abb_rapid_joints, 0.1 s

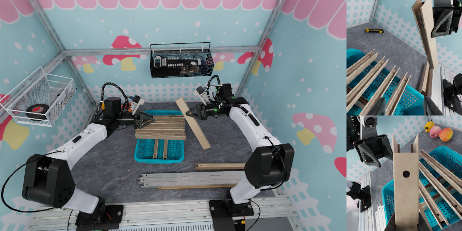R joints 5 93 87 -48 -64 -19, 360 -121 292, 17 92 -36, 79 -35 -50, 19. L joints -15 89 67 -7 60 -3, 354 62 264, 20 -95 -25, -83 -30 48, 44. Camera -90 -22 795, 65 -3 -76, -4 -100 1
T_ROB_R: MoveAbsJ [4.9,93.4,87.4,-48.1,-64.2,-19.1], vmax, fine, tool0;
T_ROB_R: g_MoveTo 19.4;
T_ROB_L: MoveAbsJ [-14.9,88.6,66.8,-7.4,60.5,-3.0], vmax, fine, tool0;
T_ROB_L: g_MoveTo 43.9;

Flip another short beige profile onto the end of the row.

T_ROB_R: MoveAbsJ [2.5,94.4,89.7,-72.6,-57.7,-47.0], vmax, fine, tool0;
T_ROB_R: g_MoveTo 0.0;
T_ROB_L: MoveAbsJ [-13.8,94.3,78.2,-40.1,56.8,25.8], vmax, fine, tool0;
T_ROB_L: g_MoveTo 43.5;
